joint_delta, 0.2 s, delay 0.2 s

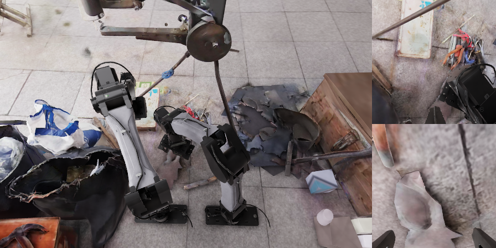R joints 42 106 75 -61 -1 63, 235 85 45, -6 0 -100, -37 -93 3, 88. L joints 25 79 99 -85 19 14, 276 210 296, 49 -12 -86, 7 -98 18, 0. Camera -154 39 933, 52 1 -86, 3 -100 0

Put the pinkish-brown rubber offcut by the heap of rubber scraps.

R504526526521519462501 L499502504502502500500
